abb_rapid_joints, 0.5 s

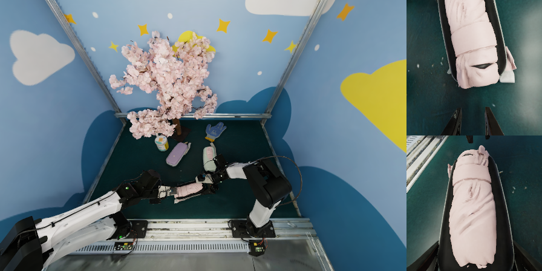R joints 31 103 40 -12 -52 -70, 200 -56 27, -21 77 -60, 97 25 -3, 80. L joints -41 60 25 -24 9 48, 162 125 58, 26 -44 -86, -96 -5 -27, 26. Camera -52 -54 803, 63 -2 -78, -1 -100 2
T_ROB_R: MoveAbsJ [30.6,102.6,39.8,-11.8,-52.0,-69.9], vmax, fine, tool0;
T_ROB_R: g_MoveTo 80.5;
T_ROB_L: MoveAbsJ [-41.5,59.7,24.7,-24.4,8.5,47.5], vmax, fine, tool0;
T_ROB_L: g_MoveTo 26.0;

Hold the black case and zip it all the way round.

T_ROB_R: MoveAbsJ [31.1,102.5,39.5,-11.4,-48.5,-69.7], vmax, fine, tool0;
T_ROB_R: g_MoveTo 40.2;
T_ROB_L: MoveAbsJ [-31.9,68.0,29.8,-23.9,18.9,83.8], vmax, fine, tool0;
T_ROB_L: g_MoveTo 27.7;
